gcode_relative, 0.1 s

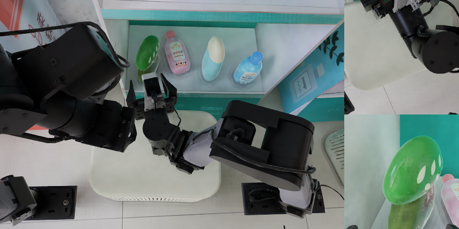R 296 34 88, 97 23 -11, 23 -97 1, 77. L 119 89 257, 3 -32 -95, -25 -92 30, 77. Camera 5 9 703, 31 -6 -95, -2 -100 5

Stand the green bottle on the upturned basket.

T1 G91 G1 X11.3 Y1.9 Z-3.7 A0.2 B-0.1 C-1.1 S76.2
T2 G91 G1 X0.0 Y0.0 Z0.0 A0.0 B0.0 C0.0 S76.1
